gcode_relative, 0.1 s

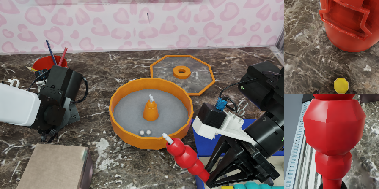R 139 -116 146, -31 74 -59, 91 6 -40, 15. L 402 229 31, 65 28 -71, 41 -91 0, 32. Camera -56 19 543, 71 -4 -70, -6 -100 0

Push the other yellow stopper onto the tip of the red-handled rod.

T1 G91 G1 X0.0 Y0.0 Z0.0 A0.0 B0.0 C0.0 S0.0
T2 G91 G1 X2.0 Y1.0 Z-1.9
